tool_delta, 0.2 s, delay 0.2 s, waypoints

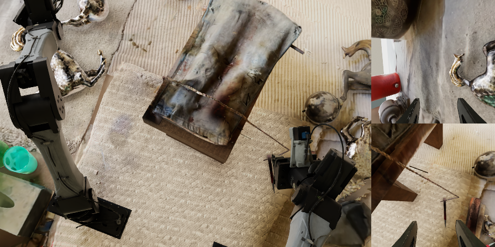R 242 970 187, -15 78 61, 99 11 10, 52. L -449 1032 606, -59 61 52, 61 76 -21, 49. Camera 1229, 0 96 27, 100 0 0

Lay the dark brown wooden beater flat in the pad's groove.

R458544507489499502499 L500500500499501501501
